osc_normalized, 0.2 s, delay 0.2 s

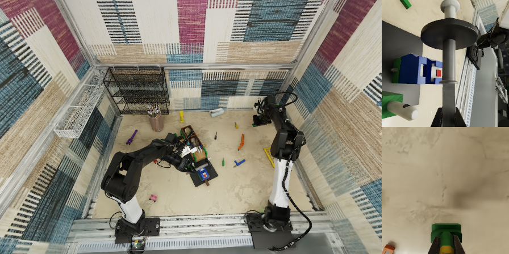R 564 -393 64, 38 4 -93, 12 -99 0, 14. L 225 43 119, -32 -81 -50, -57 -26 78, 12. Camera -111 61 889, 62 -2 -78, -3 -100 0

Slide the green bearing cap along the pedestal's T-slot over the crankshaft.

[0.000, 0.000, 0.000, 0.000, 0.000, 0.000, 1.00, 0.006, -0.004, -0.007, 0.004, -0.004, 0.009, 1.00]
